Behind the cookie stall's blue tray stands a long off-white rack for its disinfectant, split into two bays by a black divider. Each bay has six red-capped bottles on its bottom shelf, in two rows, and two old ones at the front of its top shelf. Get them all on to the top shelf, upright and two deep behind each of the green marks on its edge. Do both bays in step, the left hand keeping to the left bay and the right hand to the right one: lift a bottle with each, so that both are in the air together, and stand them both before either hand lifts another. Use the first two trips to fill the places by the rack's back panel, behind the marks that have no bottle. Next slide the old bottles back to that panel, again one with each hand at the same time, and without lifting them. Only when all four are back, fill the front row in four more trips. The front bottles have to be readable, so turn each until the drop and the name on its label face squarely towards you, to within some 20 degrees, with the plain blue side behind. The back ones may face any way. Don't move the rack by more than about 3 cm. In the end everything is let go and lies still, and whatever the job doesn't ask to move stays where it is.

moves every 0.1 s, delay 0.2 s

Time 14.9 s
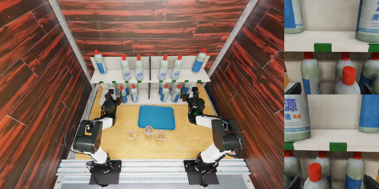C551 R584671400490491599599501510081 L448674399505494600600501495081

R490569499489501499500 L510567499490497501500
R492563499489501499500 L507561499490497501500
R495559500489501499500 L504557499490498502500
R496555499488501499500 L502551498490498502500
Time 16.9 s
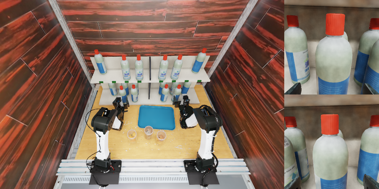C551 R577694402490490599599502510081 L455697401502493600600500498081

R500524498491500499500 L500520497492500502500
R500515498494500499500 L500514497495500501500
R500509498496500499500 L500508498497500501500
R500505498 L500503499
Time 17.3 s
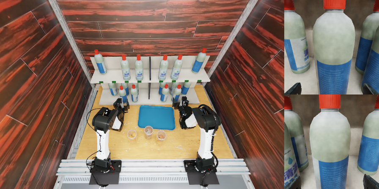C551 R577701402490499599599501510081 L455703401502501600600502498081

hold
L500498500
R499496500 L499497500
R500496500 L499497500
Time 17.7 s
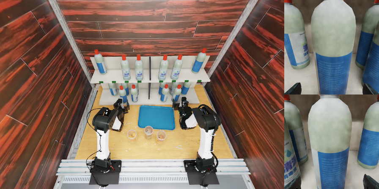C551 R578703401490502599599501510081 L455705400502504600600502498081

R500496500 L500497500
R500496500 L499497500
R500496500 L500497500
R500496500 L500497500
R500496500 L500497500
R500497500 L500497500
R500497500 L500497500
R500497500 L500497500
R500497500 L500498500
R500497500
R500497500
R501497500
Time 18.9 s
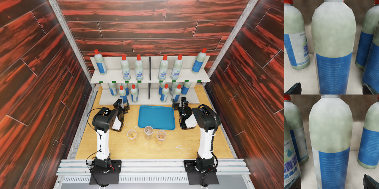C551 R577703401490502599599501510081 L455705400502503600600502498081

R500497500
R500498500
R500498501
R499500506 L498501506
R499501512 L497503512
R499502523 L497504522
R500506531500501500500 L498507531499499500500
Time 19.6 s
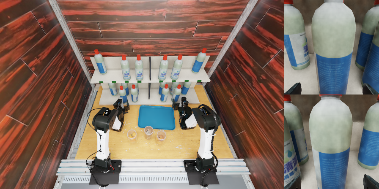C551 R577702402490500599599501510081 L455704401502502600600502498081

R502514530497501500500 L496511530
R503522525494501499500 L496513525496500501500
R502522519493501499500 L496514519496500501500
R502520517494501499500 L497513517496500501500
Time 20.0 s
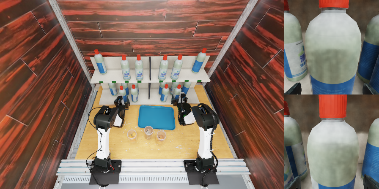C551 R576698410490495599599502510081 L455702409501499600600501499081

R503519514494501499500 L498512514496501501500
R503519512494501499500 L498511512496501501500
R504519510494501499500 L497511510496501501500
R504519509495501499500 L498511509496501501500
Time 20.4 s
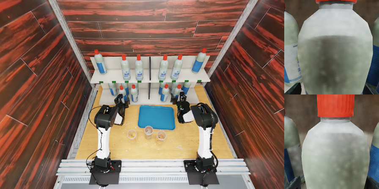C551 R575698414490496599599502510081 L455702412501499600600501499081

R504519507495501499465 L498512507496501500466
R504519506495501499465 L499512505497501500466
R504518505495501499482 L499512505497501500480
R502519505495500499488 L498512505497500501489
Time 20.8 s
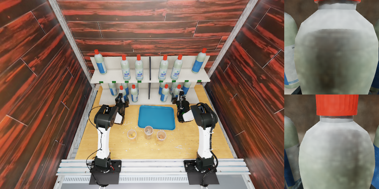C551 R575699415491496600600502509058 L455703413501500600600501499058

R503504502495500499488 L499497502497500501489
R503489499495500499488 L500483499497501501489
R504484494495499499490 L499478494497501500490
R504480490497500499490 L499474490
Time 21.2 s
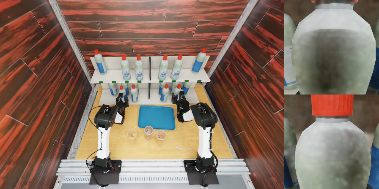C551 R575699415491497600600502509058 L455703414501501600600502499058

R506473480 L498466481
R506466472504500501490 L498458475505501499490
R508450466506499501490 L495441470508501499490
R509433465508499501490 L493425469510500498490
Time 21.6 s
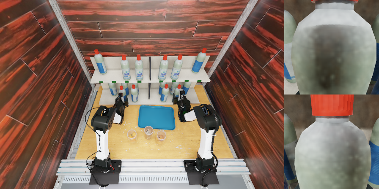C551 R577698410491507599600501509058 L454702409501511599600503498058

R507434478511499502490 L496425481514500498490
R506416485515499502490 L494411487517500497490
R502424495517499503490 L496424496517500497490
R503416491516498502490 L492418492515500497490
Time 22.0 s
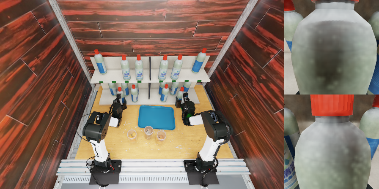C551 R580693401492514599600501508058 L453695400501516599600504498058

R502426494517499502490 L494427494516500497490
R504415495516499502490 L493414495516500497490
R502422498517499502490 L496420498518500497490
R501429501517499502490 L498428501518501497490
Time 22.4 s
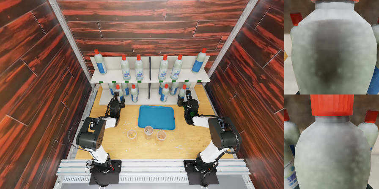C551 R581685398492516598600501508058 L450687398501518598600504498058

R502413501519498502490 L498413501519501497490
R501418502519498502490 L498418502519501497490
R500418502521499503490 L498417501520501496490
R498422503523499503490 L499422502523500496490
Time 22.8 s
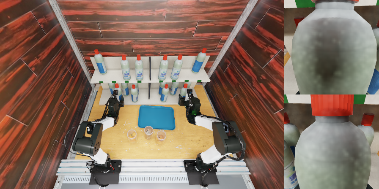C551 R583681397491521597600501509058 L450684397501523597600505498058

R501412503521499502490 L497411502521500497490
R501415502520499502490 L498415502520500497490
R500413502522499503490 L498414502521500497490
R499418501524499503490 L499419501523500496490
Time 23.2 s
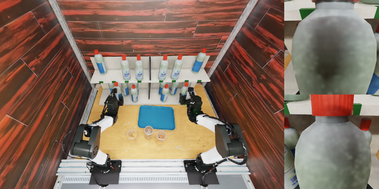C551 R583678397492522597600501508058 L449680397501524597600505498058

R502409501522498502490 L496409501522500496490
R501414501521498502490 L496414501521500497490
R501413501522499502490 L497413501522500497490
R499418500524499502490 L499417499524501496490
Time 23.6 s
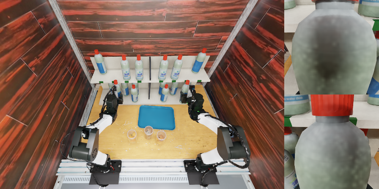C551 R584673398491523597600501509058 L449675398501525597600504498058

R498427499522499502490 L499425499523501496490
R501411503521499502490 L497410502521501497490
R500410503522498502490 L497409502522500497490
R501413502523499502490 L498413501522500497490
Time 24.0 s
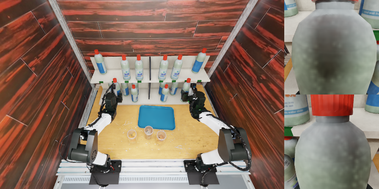C551 R584669398492523597600501508058 L448672398502524597600504497058

R502412501520499502490 L497412500520500497490
R503419507516499501490 L496420506516501498490
R502428507515499501490 L496429506514501498490
R503428510516499501490 L496428509515501498490
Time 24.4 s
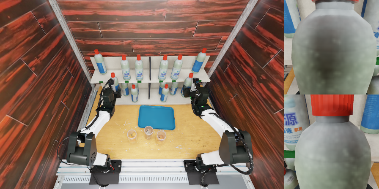C551 R585655400491517598600502509058 L447657400502518598600503498058

R501444509513498501490 L498442508513501498490
R500452511511498501490 L500450509511501498490
R499459508511499501490 L501457506512501498490
R498463504511499501490 L501462503512501499490
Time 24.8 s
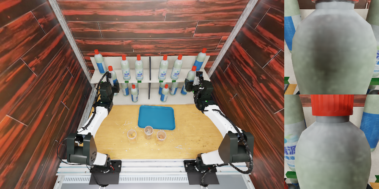C551 R586644403491513599600502509058 L446647403502515599600503498058

R498464501512499501490 L500463501512501499490
R499462501513499501490 L500461501513500499490
R499459502514499501490 L500458501514500498490
R498458502515499501490 L500456501515500498490
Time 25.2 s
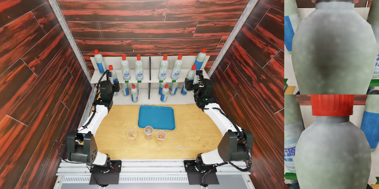C551 R586645404491516598600502509058 L446648404502518598600503497058

R499460501514499501490 L500458500515500498490
R499467501513499501490 L500465500513500499490
R499474500511499501490 L500472499511500499490
R500480500509500501490 L499479498508500499490
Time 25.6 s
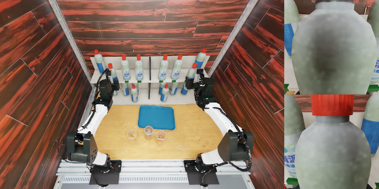C551 R586640404490510599599502510058 L446643405502513599600502498058

R501485500506500500490 L500484498507500499490
R501490499504500500490 L500488498505500499490
R501495499 L500492498
R500498499 L500496498
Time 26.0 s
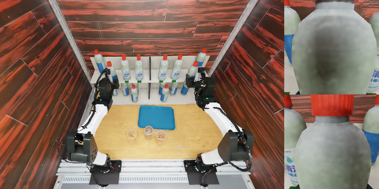C551 R585636405489504599599502511058 L446639405502506600600502498058

L500499498
L500500498
L500501498
L500502499
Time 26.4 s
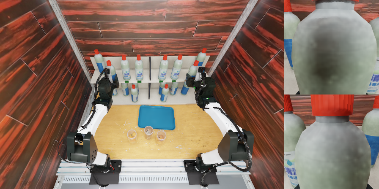C551 R586635405489503599599502511058 L446637405502504600600502498058

L500504500
L500505500
L500505500
R503496505 L497502507
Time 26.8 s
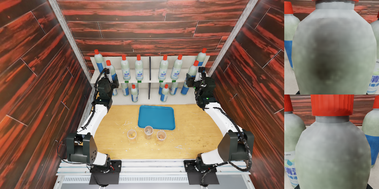C551 R586635405489503599599502511058 L446636405502503600600501498058

R505491510500501500490 L494500513
R507485524 L493495526
R507486536 L493494539
R506497541496501500490 L496500543497500501490
R505511544493501500490 L498509545495501501490
R504520546492500500490 L498515545494501501490
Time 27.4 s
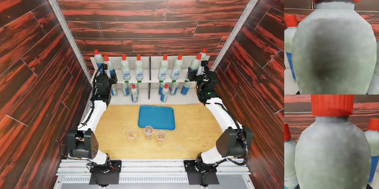C551 R588623413490495599600501510058 L443629413501498600600501499058

R503522547492500500490 L498516546494501501490
R503524548493500500490 L497518546494501501490
R502525548493500500490 L497520546494501501490
R501523538494500500490 L499520537495501501490
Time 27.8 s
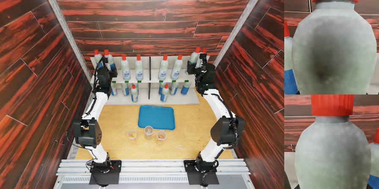C551 R588623426491496599600501509058 L442628426501499600600501499058

R499524537494500500490 L499522537495501501490
R498526537494500500490 L500524537495501501490
R496527536495500500490 L500525536495500501490
R496533532495500500490 L500530531495500501490
